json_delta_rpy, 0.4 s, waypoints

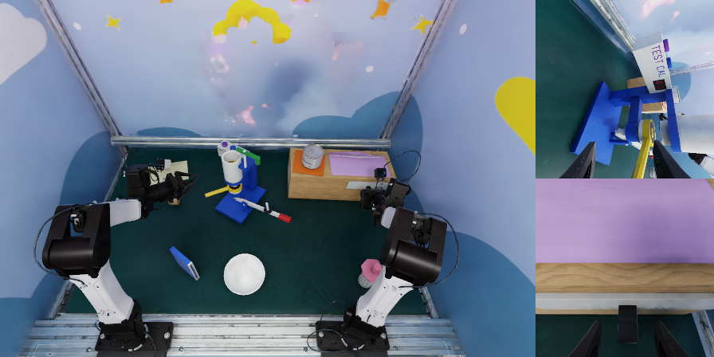R 449 -446 92, 82 -3 -58, -4 -100 0, 48. L 457 201 147, 62 -72 -31, -7 -44 90, 51. Camera -131 -47 880, 63 -2 -77, -1 -100 2

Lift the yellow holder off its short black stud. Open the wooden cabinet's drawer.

{"right": {"position": {"x": 4.6, "y": -1.2, "z": 6.7}, "rotation": {"roll": 0.1, "pitch": -1.3, "yaw": 0.0}}, "left": {"position": {"x": -10.3, "y": -40.5, "z": 1.2}, "rotation": {"roll": -16.0, "pitch": 3.5, "yaw": -9.5}, "grip": 0.50}}
